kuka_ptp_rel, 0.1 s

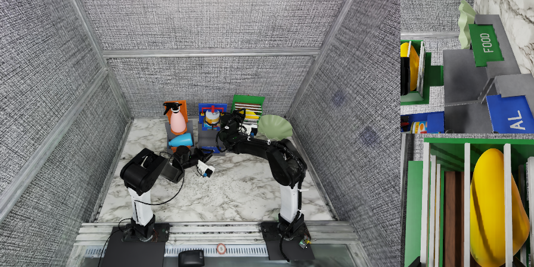R joints 34 115 78 33 70 97, 499 -162 256, 80 -60 0, 2 3 -100, 62. L joints -30 108 36 59 30 97, 348 9 119, 49 -85 -19, -8 17 -98, 28. Camera -156 56 856, 66 1 -75, -1 -100 -2

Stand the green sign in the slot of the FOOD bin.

R: PTP_REL {A1 0.00, A2 0.18, A3 -0.30, A4 0.97, A5 0.06, A6 -0.32}
R: GRIP(21.6)
L: GRIP(28.3)
